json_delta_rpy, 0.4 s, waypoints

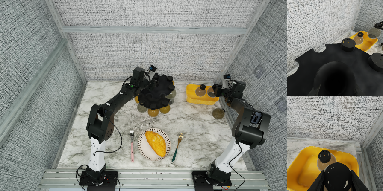R 534 -447 180, 90 9 -42, 9 -100 -1, 41. L 519 -12 252, 62 -68 -39, -73 -68 2, 38. Camera -126 66 888, 63 0 -77, 0 -100 0

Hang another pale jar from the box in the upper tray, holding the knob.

{"right": {"position": {"x": -47.3, "y": 57.8, "z": 35.6}, "rotation": {"roll": 0.2, "pitch": -0.4, "yaw": 9.2}, "grip": 0.38}, "left": {"position": {"x": 1.2, "y": 1.1, "z": -4.9}, "rotation": {"roll": 0.4, "pitch": 0.9, "yaw": 7.0}, "grip": 0.34}}
